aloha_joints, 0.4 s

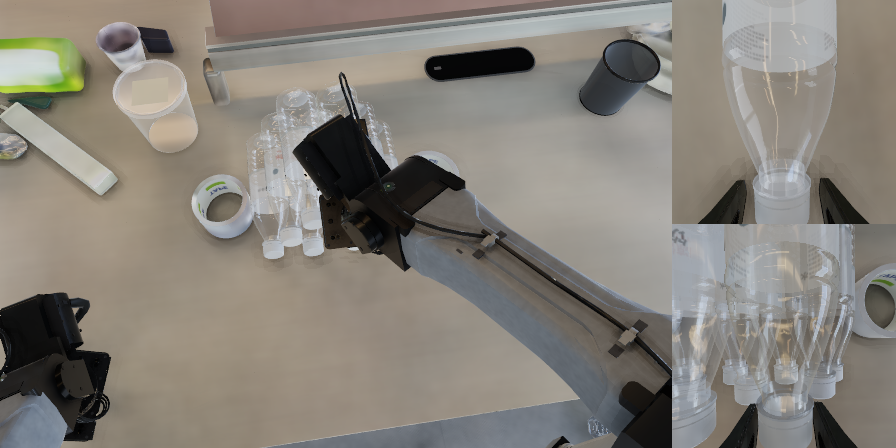R joints 31 99 77 -47 13 29, 360 -57 123, 42 -1 -91, -1 -100 1, 39. L joints 16 76 32 -34 -22 -61, 194 353 23, 7 41 -91, 98 -18 -1, 53. Camera 101 10 700, 40 -6 -91, -14 -99 0
[0.286, 1.334, 0.561, -0.600, -0.381, -1.059, 0.57, 0.540, 1.732, 1.346, -0.817, 0.228, 0.503, 0.42]

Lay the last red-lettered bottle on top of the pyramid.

[0.287, 1.334, 0.561, -0.600, -0.381, -1.059, 0.17, 0.540, 1.725, 1.335, -0.805, 0.232, 0.502, 0.61]
